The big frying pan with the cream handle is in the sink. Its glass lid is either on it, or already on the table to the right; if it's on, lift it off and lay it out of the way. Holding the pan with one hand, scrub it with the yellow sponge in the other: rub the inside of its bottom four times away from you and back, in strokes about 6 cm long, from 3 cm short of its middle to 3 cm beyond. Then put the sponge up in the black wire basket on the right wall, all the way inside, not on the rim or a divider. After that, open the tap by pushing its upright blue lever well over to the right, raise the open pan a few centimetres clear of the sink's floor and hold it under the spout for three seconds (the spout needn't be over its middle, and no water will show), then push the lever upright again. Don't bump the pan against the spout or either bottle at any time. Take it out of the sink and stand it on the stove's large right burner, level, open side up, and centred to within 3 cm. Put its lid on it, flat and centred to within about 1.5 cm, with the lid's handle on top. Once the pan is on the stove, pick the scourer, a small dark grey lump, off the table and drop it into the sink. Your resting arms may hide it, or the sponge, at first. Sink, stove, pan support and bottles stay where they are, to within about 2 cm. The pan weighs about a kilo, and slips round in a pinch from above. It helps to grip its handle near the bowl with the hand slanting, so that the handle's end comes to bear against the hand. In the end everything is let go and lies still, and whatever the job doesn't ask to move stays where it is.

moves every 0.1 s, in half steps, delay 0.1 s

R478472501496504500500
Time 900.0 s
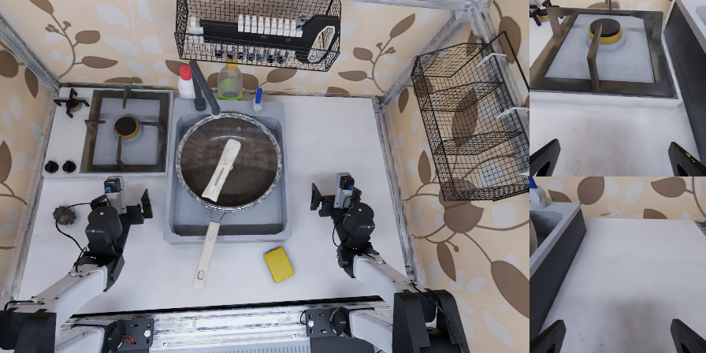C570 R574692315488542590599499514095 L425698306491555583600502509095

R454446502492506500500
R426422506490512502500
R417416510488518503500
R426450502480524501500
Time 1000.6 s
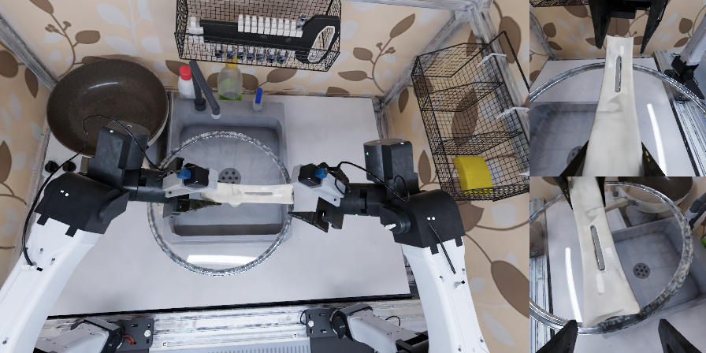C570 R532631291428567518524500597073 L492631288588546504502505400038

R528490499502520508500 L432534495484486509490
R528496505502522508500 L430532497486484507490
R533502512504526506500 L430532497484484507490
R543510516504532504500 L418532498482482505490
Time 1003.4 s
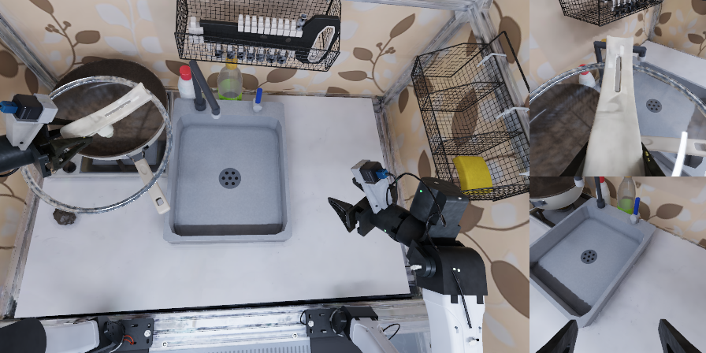C570 R561638296451563560578501563073 L425629318567545559565502424038

L427568601484464503490
L429572607486462503490
L433570609488462503490
L445570609490462506490
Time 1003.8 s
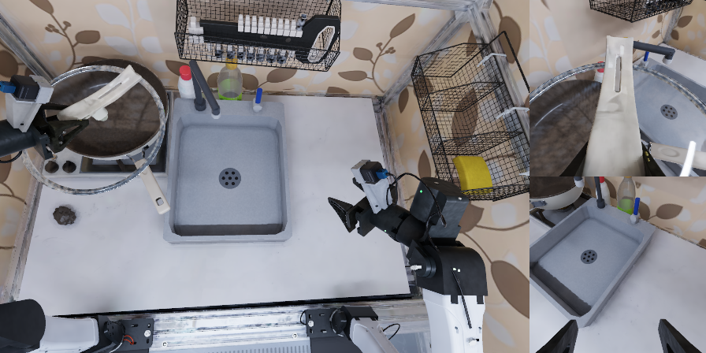C570 R561638296451563560578501563073 L419634330562545565573499432038

L451570614492462506490
L461566612494464508490
L467556595496470508490
L466550584498470508490
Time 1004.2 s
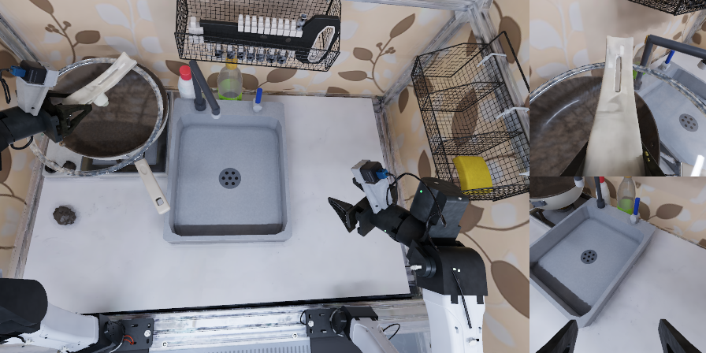C570 R561638296451563560578501563073 L416640342555546569580495440038

L464542578500470510490
L464538576500472510490
L465538572502472510490
L467538566500474510490
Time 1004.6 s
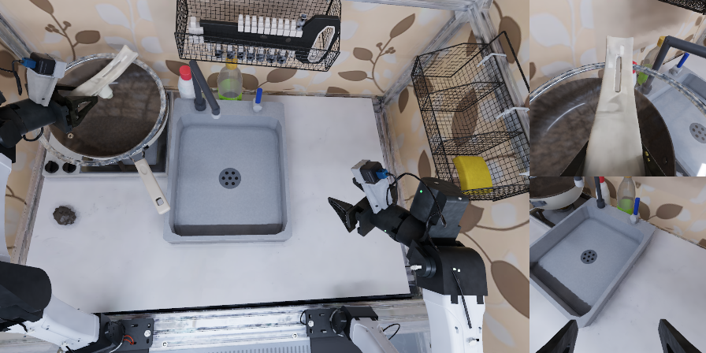C570 R561638296451563560578501563073 L415643348552546572583494444038

L465538558499476512490
L465538556499476512490
L465536554501476512490
L465534554501476512490
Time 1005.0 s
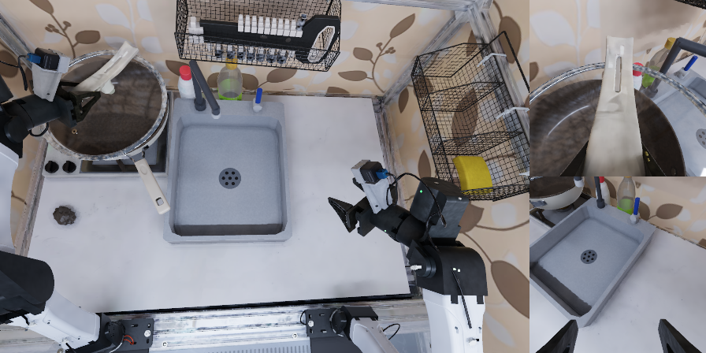C570 R561638296451563560578501563073 L415645352550547573584493447038

L467532557501478512490
L468530551501478512490
L468528545503480512490
L468526539503480512490
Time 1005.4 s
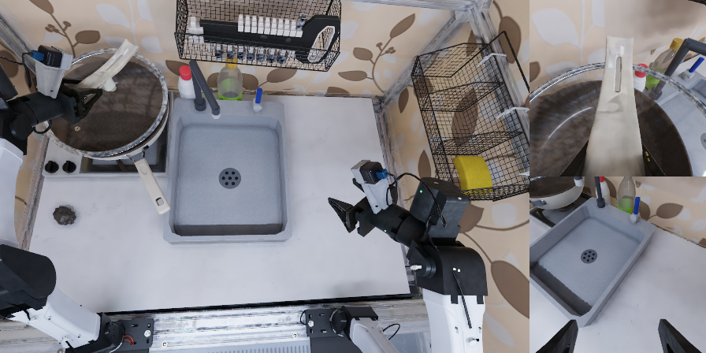C570 R561638296451564560578501563073 L415646355549547574585493448038

L468526537503480512490
L466528536501480512490
L468530535501480512490
L469530531499482512490
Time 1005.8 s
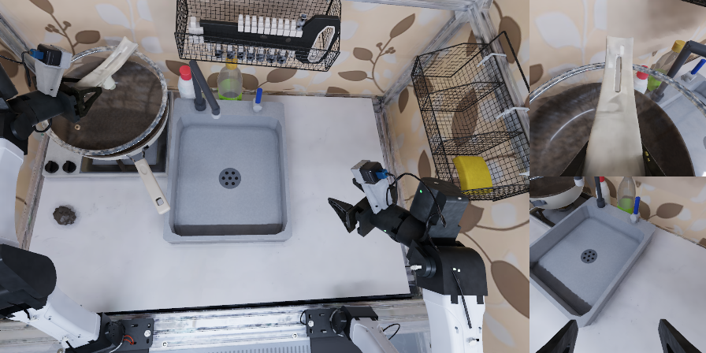C570 R561638296451564560578501563073 L415646356547546575586494449038

L473526525500484510490
L477516515500488508490
L484504509500490508490
L490498504502494506490
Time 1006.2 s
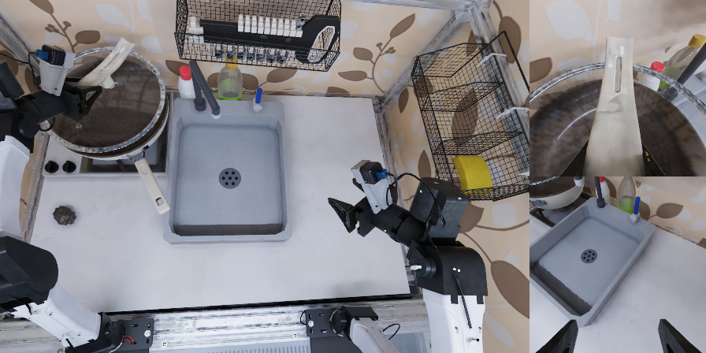C570 R561638296451564560578501563073 L412650359542548577589496454038

L496496502
L500494500
L502494498
L502496498
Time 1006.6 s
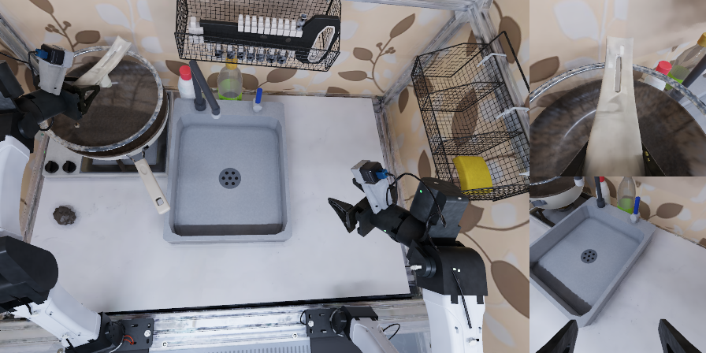C570 R561638296451564560578501563073 L411650360539549578590498456038

L502496498
L502496498
L502496498
L502496498
L502496498
L502496498
L504510500
L506524502
L504524500
L504530500
L502528500
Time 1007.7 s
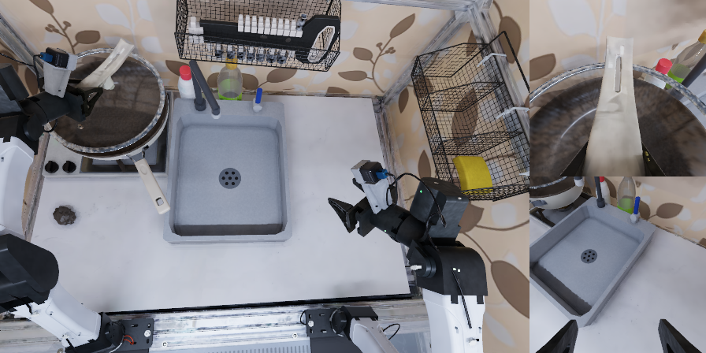C570 R561638296451564560578501563073 L412654360539549578590498456038

L500520502
L500520502
L500518502
L500518502
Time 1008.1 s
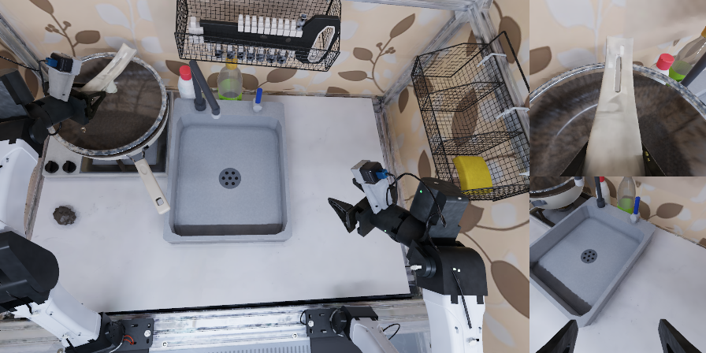C570 R561638296451564560578501563073 L412656360539549578590498456038

L500522500
L500524500
L498524500
L498518500
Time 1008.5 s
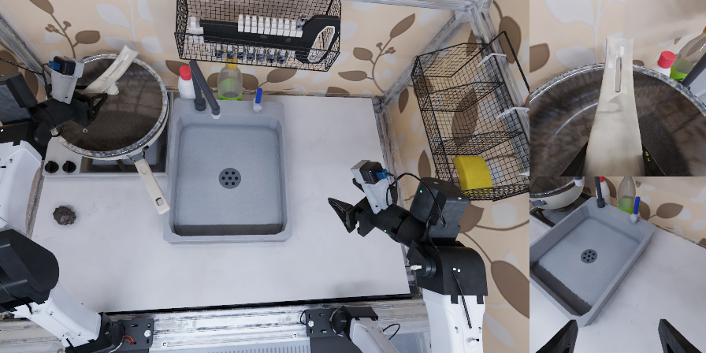C570 R561638296451564560578501563073 L412658360539548578590499456038

L498516500
L498516498
L498516498
L498516496
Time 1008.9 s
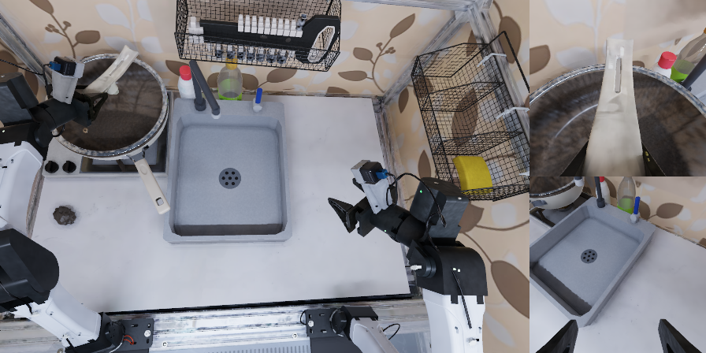C570 R561638296451564560578501563073 L412658360539548579590500456038

L498516496
L498516496
L498514496
L498512496
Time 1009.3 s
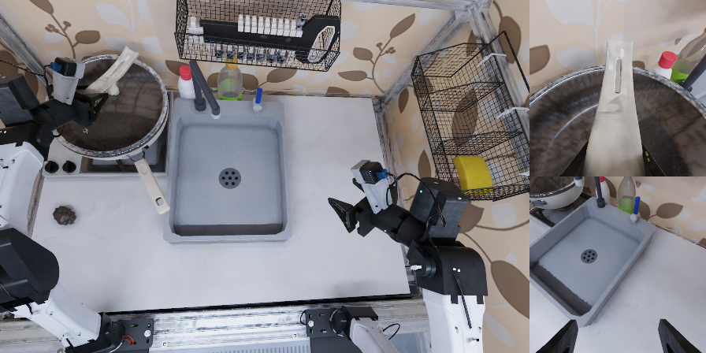C570 R561638296451564560578501563073 L412659360539547579590500455038

L498510496
L498508496
L498508496
L498506498
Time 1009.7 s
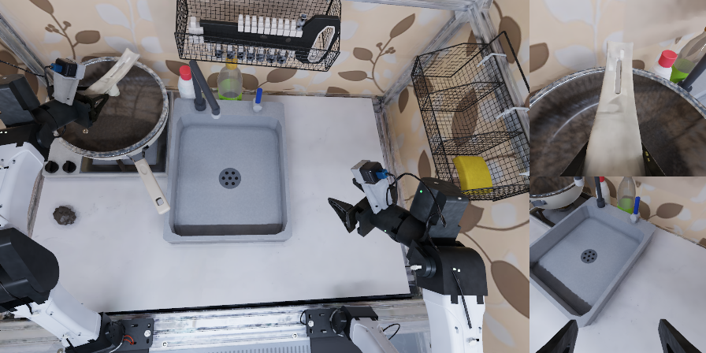C570 R561638296451564560578501563073 L412660360539548579590499456038

L500506498
L500506498
L500506498
L498504498
L498504498
L500504498
L500504498
hold
L500504498
hold
L500504498
L500504498
hold
L500504500498500498537
L500504500498500498537
L500504498498500498532
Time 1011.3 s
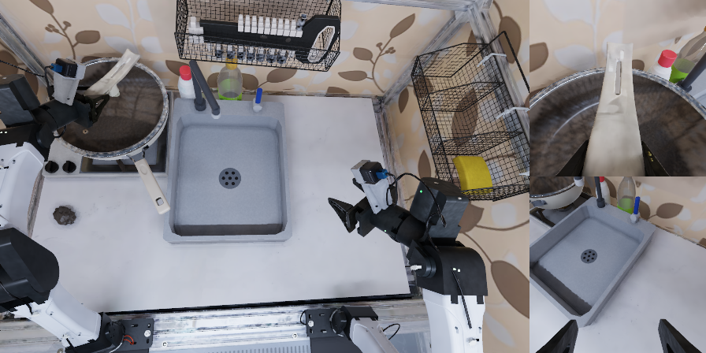C570 R561638296451564560578501563073 L412659360540547579589500455057

L500516496492498498500
L498526494488498497500
L498528494488498497500
L498528496488498497500
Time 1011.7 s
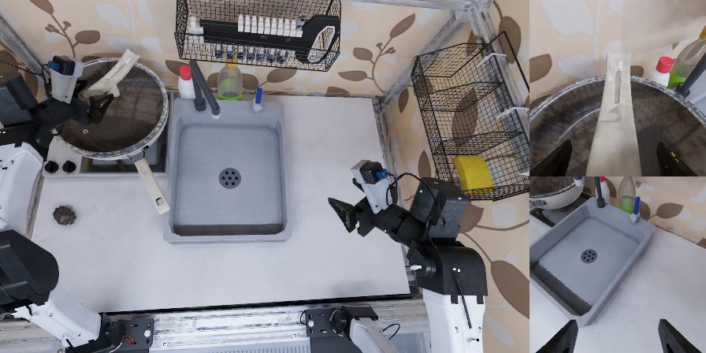C570 R561638296451564560578501563073 L413657360540545580589501455075

L484490467488496497500
L467450440490494500500
L458410418488488501500
L450376406490484504500
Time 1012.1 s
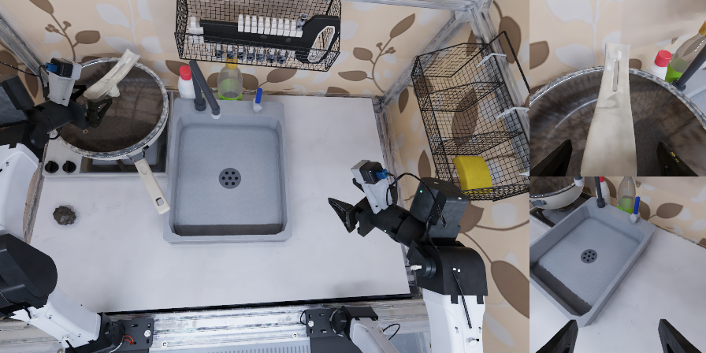C570 R561638296451564560578501563073 L411656356539549578590497457075

L456374406486480503500
L462398406476476503500
L462452406466470500500
L461496404458466498500
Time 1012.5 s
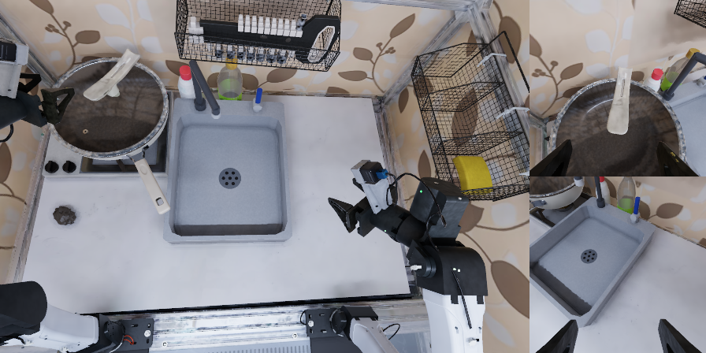C570 R561638296451564560578501563073 L403627342529550581594499467075

L470530424462472496500
L469550428466474498500
L469560428470474501500
L471562433474476501500
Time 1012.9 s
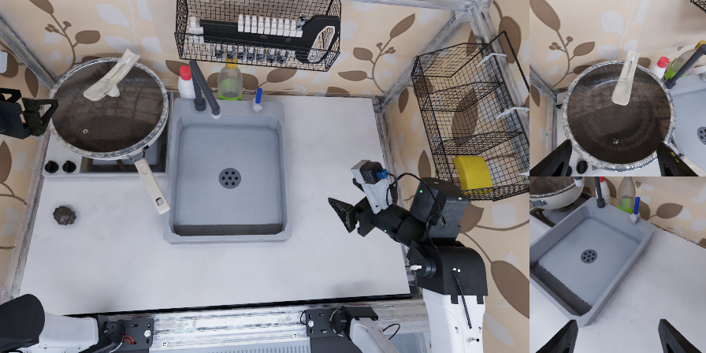C570 R561638296451564560578501563073 L400629332521561577597494478075

L471568437478478501500
L471574441482478503500
L469584440482478503500
L470562459488482503500
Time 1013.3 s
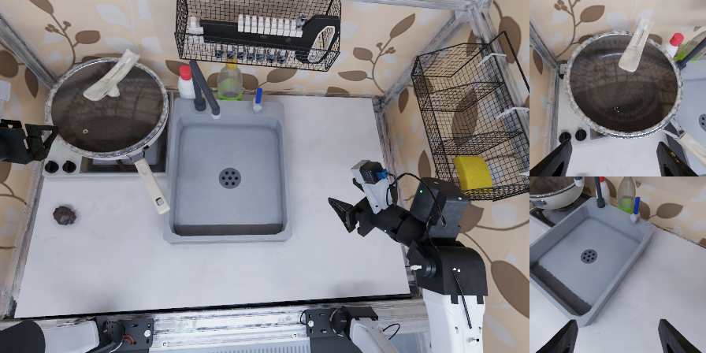C570 R561638296451564560578501563073 L398640319514570570599491490075

L470556463492482506500
L468560460492482506500
L468574448490480506500
L470558461492484506500
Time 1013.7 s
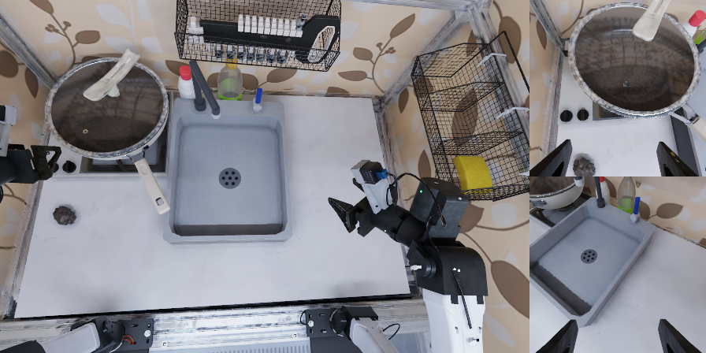C570 R561638296451564560578501563073 L395649312508574566600491498075

L472558461492484506500
L470562461492482508500
L470576449488480505500
L474562459490482506500
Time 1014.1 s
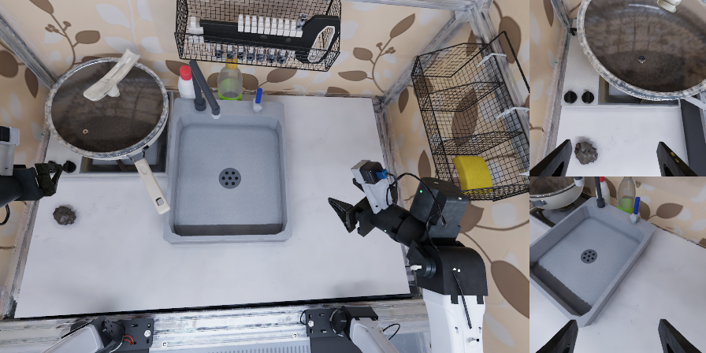C570 R561638296451564560578501563073 L393657306504577563600492504075

L472560461490482506500
L470566459490482506500
L468580448488480505500
L474568459490484506500
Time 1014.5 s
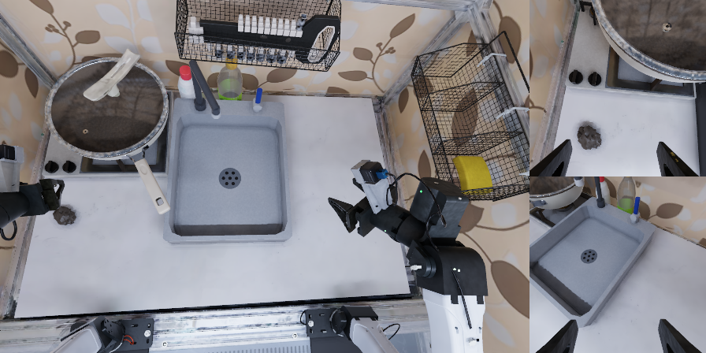C570 R561638296451564560578501563073 L390667297498581558599493514075

L474566461490484506508
L472566461490484508508
L470576451488480505500
L474566457488484505500
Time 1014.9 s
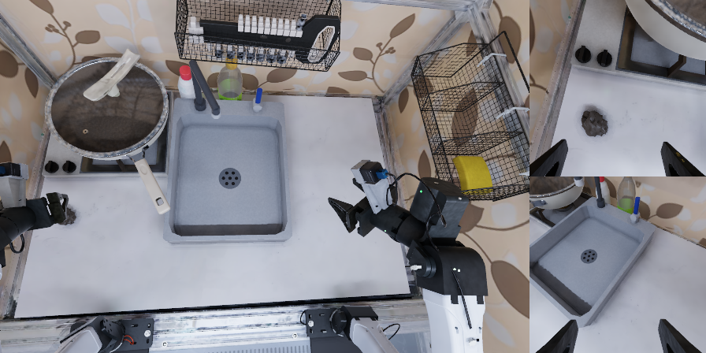C570 R561638296451564560578501563073 L388676292494584554598495520082

L476558463490484506500
L477550471492486506500
L481548469492488506500
L483546471492490504500
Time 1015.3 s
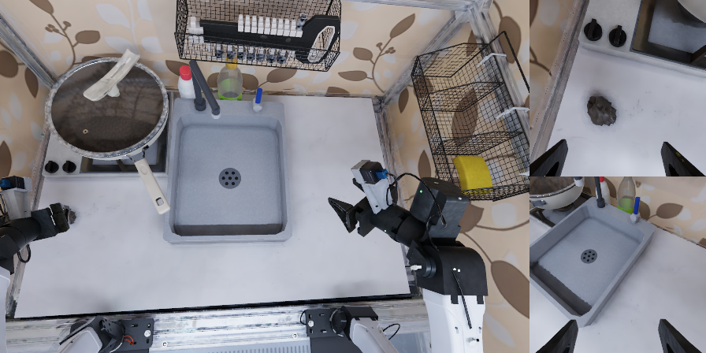C570 R561638296451564560578501563073 L386684287490586550596496526082

L485540475494490504500
L485534477494492504500
L487532479494492504500
L489530479494492504500
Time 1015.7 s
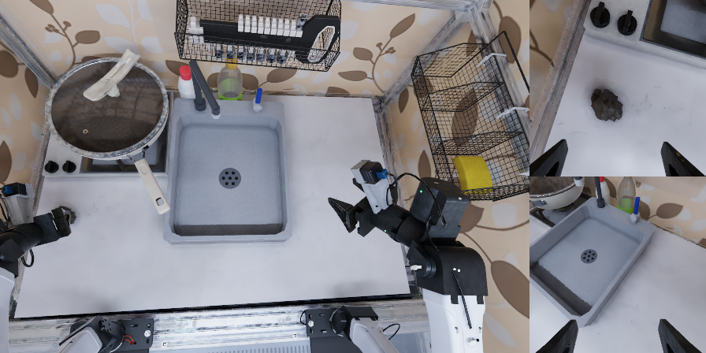C570 R561638296451564560578501563073 L385688284488587548596497529082

L491532480494494504500
L491532478492494502500
L491528480494494502500
L493522484494494502500
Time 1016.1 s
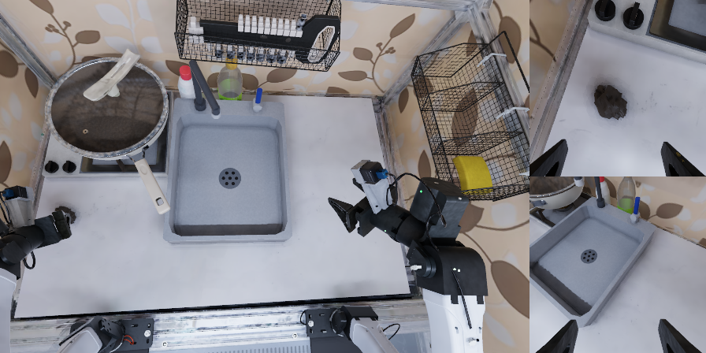C570 R561638296451564560578501563073 L384690283486587547595498531082

L497522486494496502500
L497520486494496502500
L497520486494496502500
L499520486494498502500
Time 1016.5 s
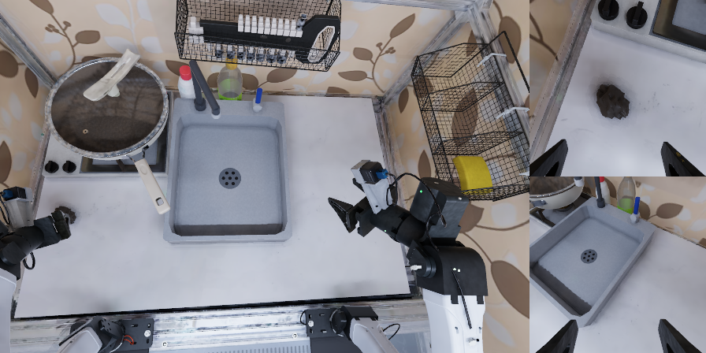C570 R561638296451564560578501563073 L384690282486587546595499532082

L499516488
L498510494
L496504498
L498504498
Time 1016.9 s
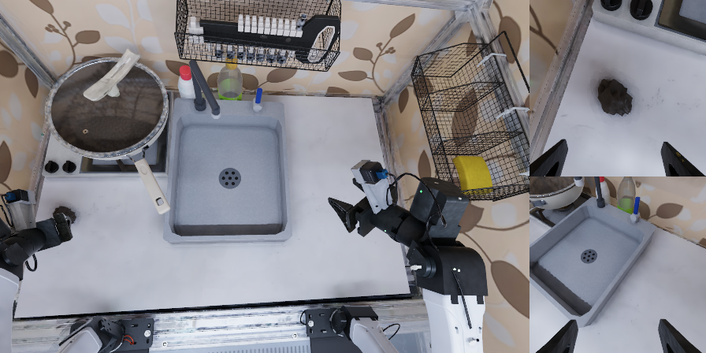C570 R561638296451564560578501563073 L383692281485588544594500533082

hold
hold
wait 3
L495528514500494498500
L491554528500486498500
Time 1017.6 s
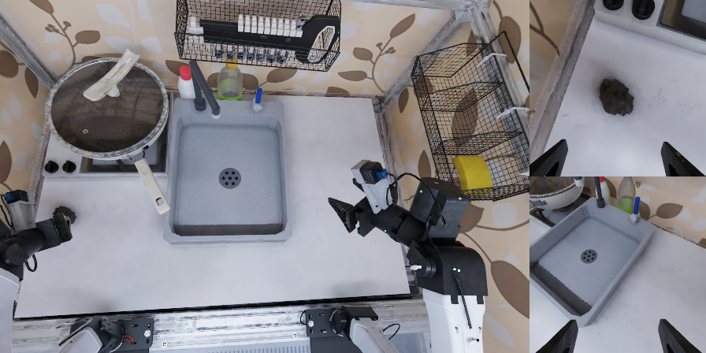C570 R561638296451564560578501563073 L383692281484588544594500533082

L488566533500482498500
L486560535502482500500
L484542539506482504500
L482532539508484504500
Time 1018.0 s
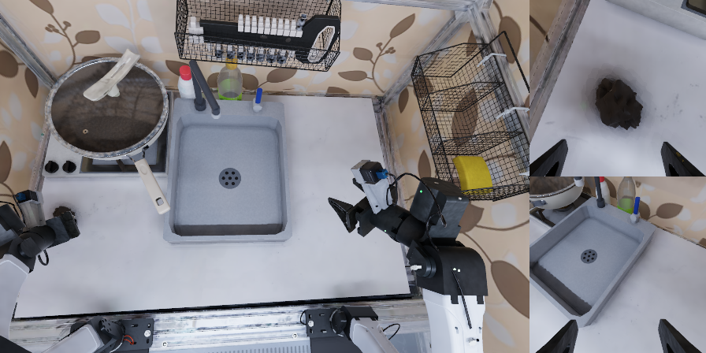C570 R561638296451564560578501563073 L382703283483590540592500540082

L486528533506486504500
L491516526506490502500
L493514522504494502500
L495514520504496502500
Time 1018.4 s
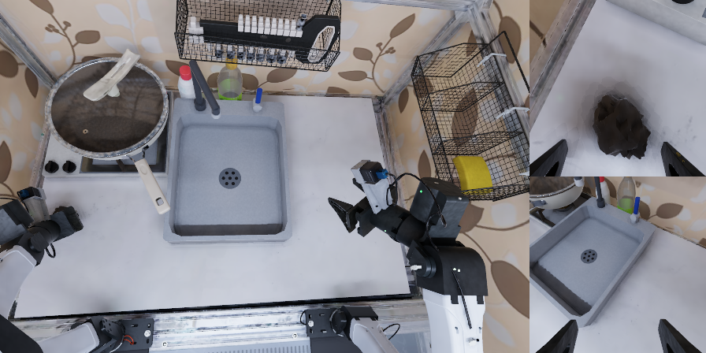C570 R561638296451564560578501563073 L380708287480589541590500544082

L497518518
L499518516
L501516514
L501518514502496498500
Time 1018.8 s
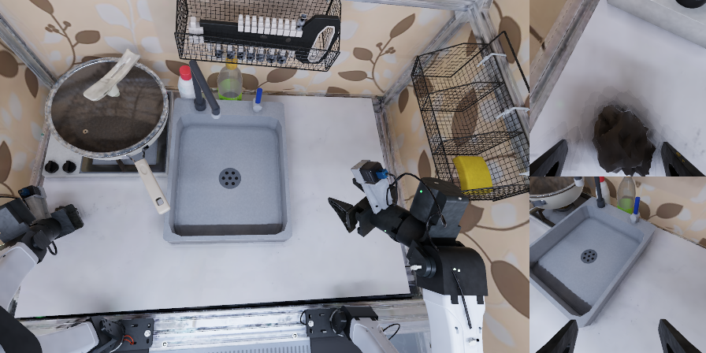C570 R561638296451564560578501563073 L378710288479588541589500545082

L503514512
L504510510
L506506508
L506504508
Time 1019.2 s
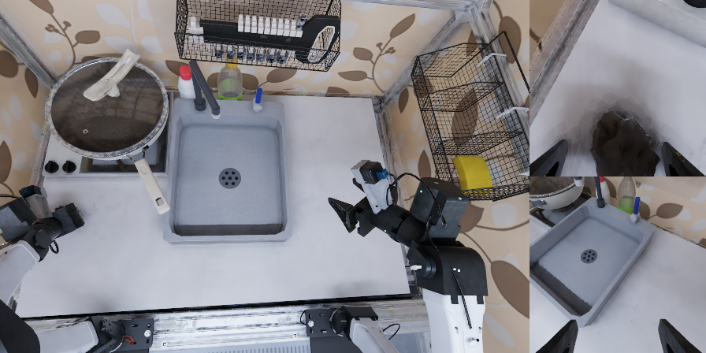C570 R561638296451564560578501563073 L378712289478588542589500546082

L508506506
L508506504
L506504504
hold
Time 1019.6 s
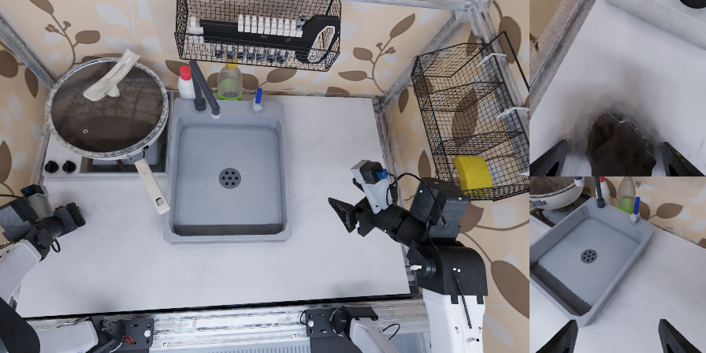C570 R561638296451564560578501563073 L379712290479588542589499546082

hold
hold
hold
L500500500500502500460
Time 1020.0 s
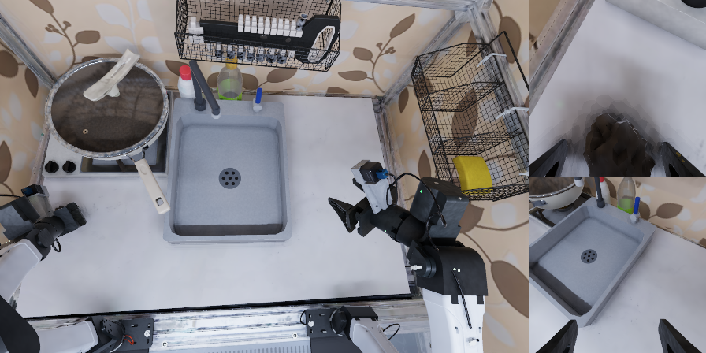C570 R561638296451564560578501563073 L379712290479588542588499547082

L500500500500502500460
L500500500498502500464
L500500500500502500483
L500500500500502500486
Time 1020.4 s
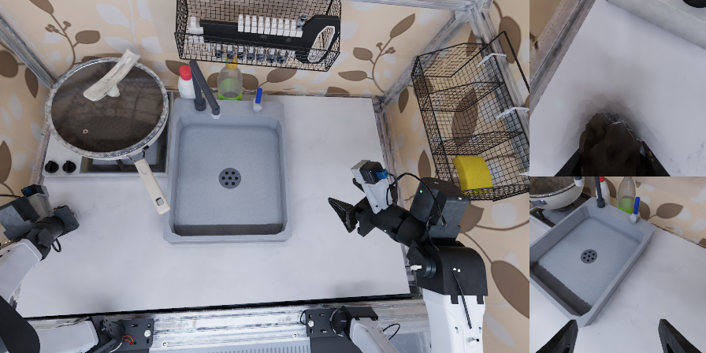C570 R561638296451564560578501563073 L379712290478588542588499547043

L500498500500500500486
L498500500498500502486
L516462493498504502490
L535424486500508500490
L561398477500514500490
L575388472502518502490
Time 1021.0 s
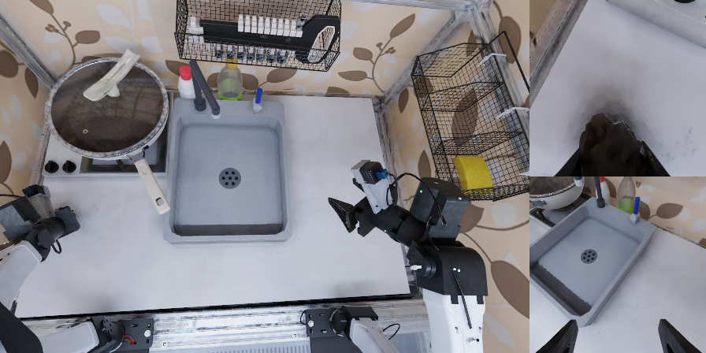C570 R561638296451564560578501563073 L383705288479588542590500544043

L584418466498520500490
L586450456494518498490
L584468452492518496490
L562486457492512496490
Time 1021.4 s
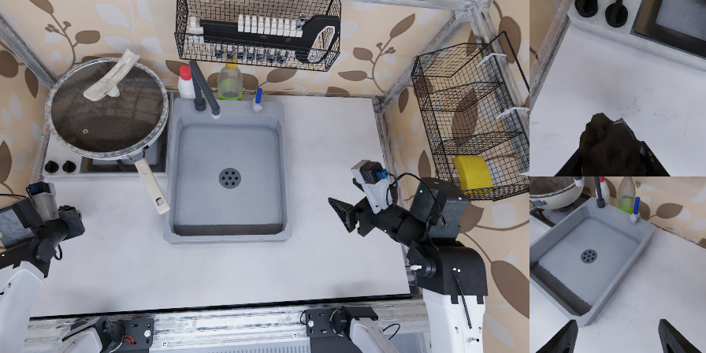C570 R561638296451564560578501563073 L394693287483587547594500534043

L562488457492510498490
L566486457492512498490
L580478454494514498490
L558480461496508498490
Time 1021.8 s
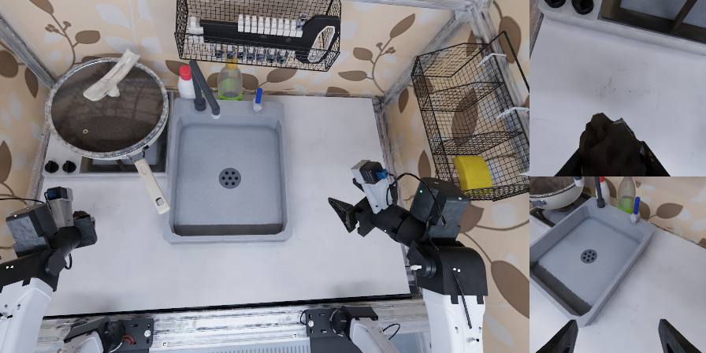C570 R561638296451564560578501563073 L405689283488587547597500524043

L556484457496508498490
L558488455494508498490
L572480453494512498490
L552484460494506498490
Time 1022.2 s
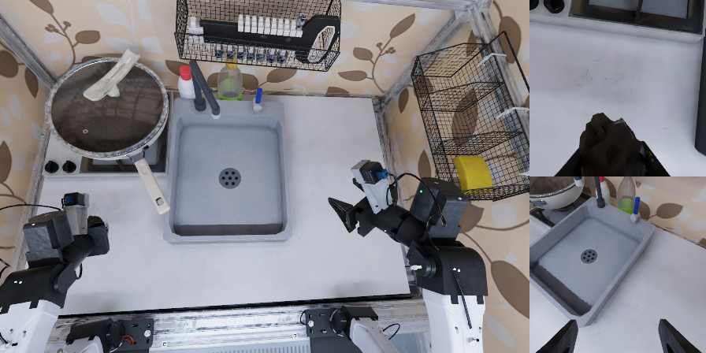C570 R561638296451564560578501563073 L418684278494587549599500513043

L550482460494504500490
L552474462498504500490
L568460463502510500490
L545462474
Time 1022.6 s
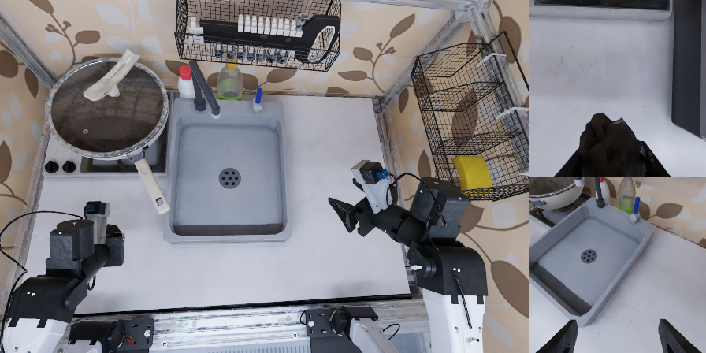C570 R561638296451564560578501563073 L428683273498589546600500504043

L543466474502502500490
L547468472500502500490
L566464469500508500490
L543466478
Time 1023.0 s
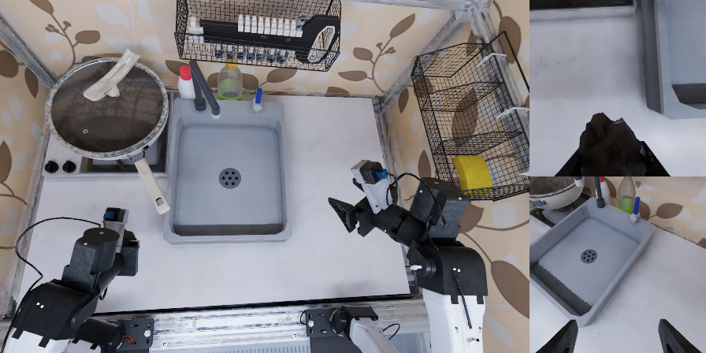C570 R561638296451564560578501563073 L441678268504589546600500492043

L541472484502502500490
L547478486502504502490
L567476487502512502490
L546478494504506500490
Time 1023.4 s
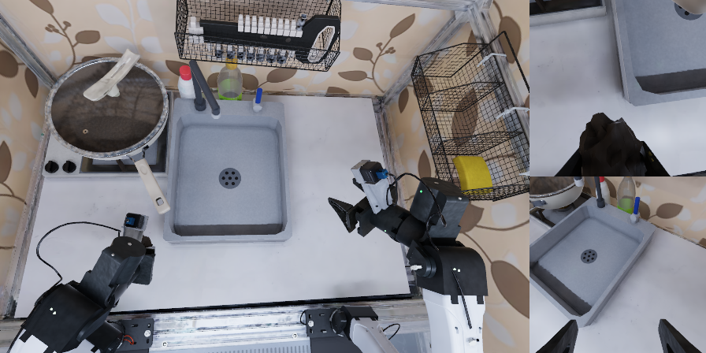C570 R561638296451564560578501563073 L450676266507589545599500485043

L544482502504504498490
L554482509506508498490
L576480512506516498490
L557480513508510496490
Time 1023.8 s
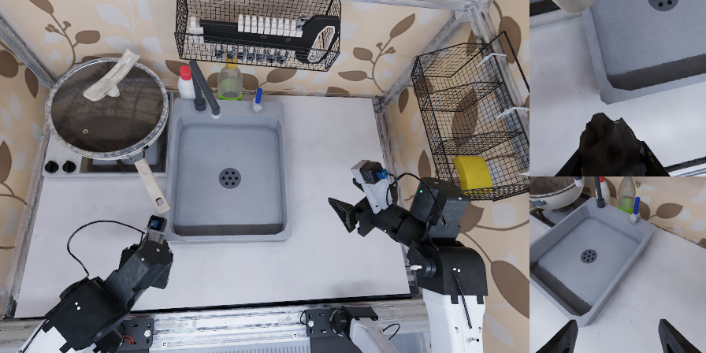C570 R561638296451564560578501563073 L462676265510590542596502473043

L557482525508510494490
L562486533508512494490
L580488540508518494490
L588492548508522494490
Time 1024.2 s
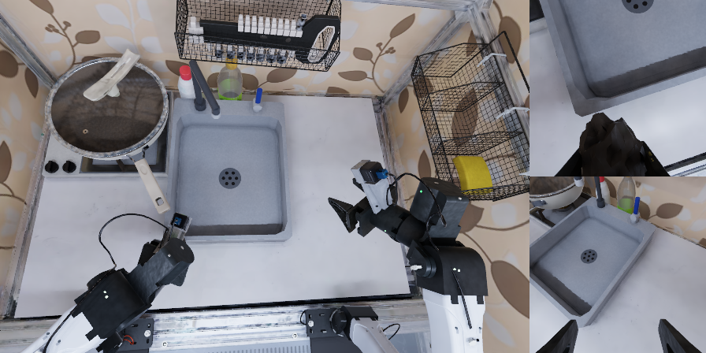C570 R561638296451564560578501563073 L471677268512591541594502467043

L588494552508524492490
L585496558508524490490
L581498562508524490490
L577500568508522490490
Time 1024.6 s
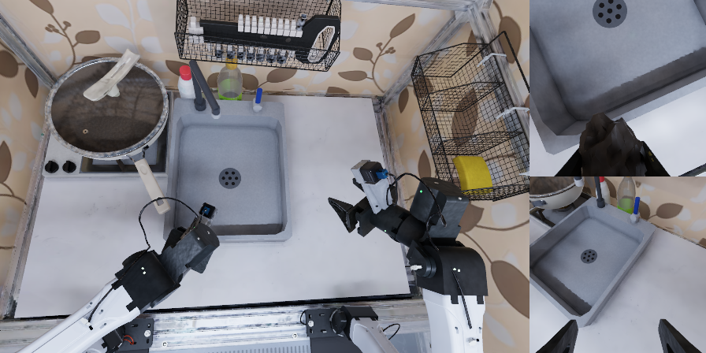C570 R561638296451564560578501563073 L482680274516591539590502457043

L575500574508522490490
L555494559506516490490
L551498559506514492490
L555502559506514492490
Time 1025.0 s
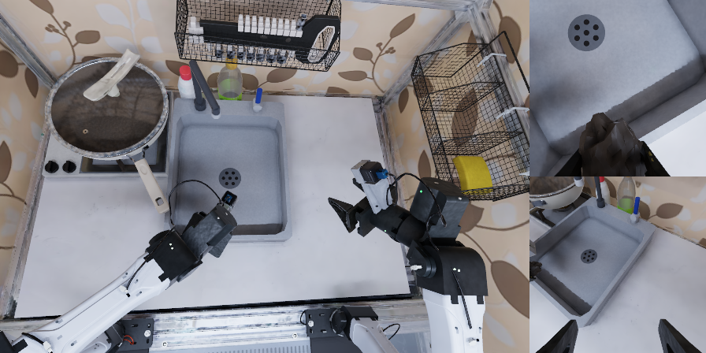C570 R561638296451564560578501563073 L492684283521590537586501448043

L561512569506516492490
L559528569506516492490
L553534565506514492490
L547534558506512492490
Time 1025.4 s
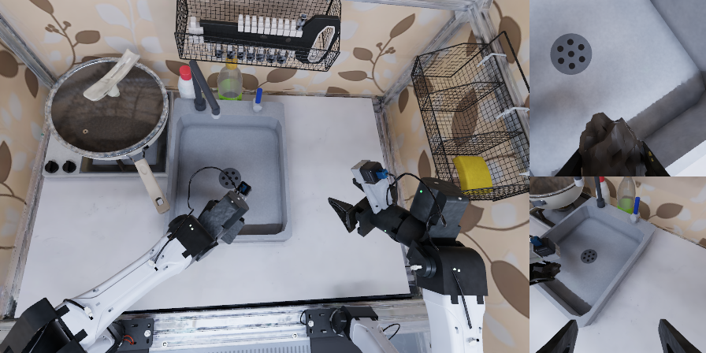C570 R561638296451564560578501563073 L499690291523590536582502443043

L536514544506510492490
L528510537506508490490
L525508531506506490490
L523514531506504492490
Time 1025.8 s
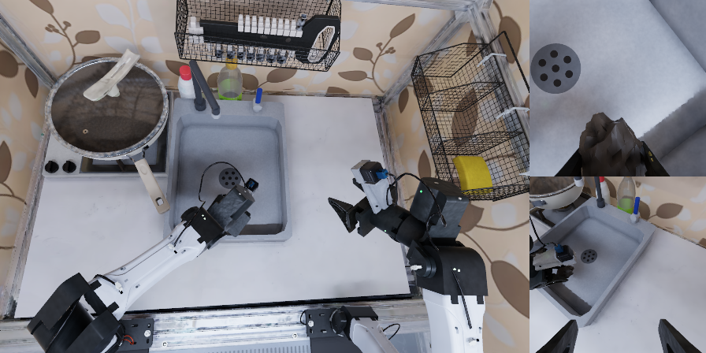C570 R561638296451564560578501563073 L504697296526590535579501439043

L519516527506502494490
L515512525506502494490
L513504523506502492490
L511506521504500494490
